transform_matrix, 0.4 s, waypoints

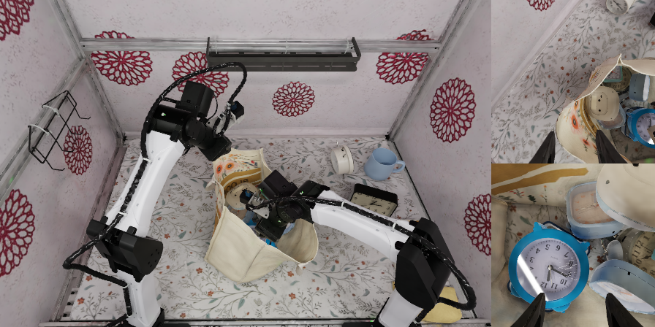R 269 -3 127, 19 32 -93, 86 -50 1, 59. L 410 118 321, 49 -35 -80, -75 -63 -18, 41. Camera -128 62 891, 64 -1 -77, -1 -100 0
right matrix: 0.463 0.865 0.194 0.269 0.802 -0.502 0.325 -0.003 0.378 0.005 -0.926 0.127; gripper: 0.059
left matrix: 0.440 -0.754 0.488 0.410 -0.689 -0.632 -0.355 0.118 0.576 -0.180 -0.798 0.321; gripper: 0.041

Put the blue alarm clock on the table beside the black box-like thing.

right matrix: 0.732 0.634 0.249 0.281 0.568 -0.770 0.290 0.015 0.376 -0.070 -0.924 0.118; gripper: 0.073
left matrix: 0.440 -0.753 0.489 0.410 -0.689 -0.632 -0.354 0.119 0.576 -0.181 -0.797 0.321
